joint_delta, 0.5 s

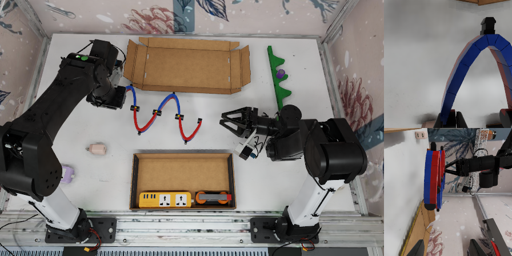R joints 4 114 32 81 -77 -92, 317 -122 125, 17 99 0, 0 0 100, 47. L joints -13 106 88 -63 -2 -2, 370 223 115, 15 0 -99, -18 -98 -3, 13. Camera -12 -4 847, 38 -2 -92, 0 -100 2

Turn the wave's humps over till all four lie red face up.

R500500500500500500501 L494486510503508488487
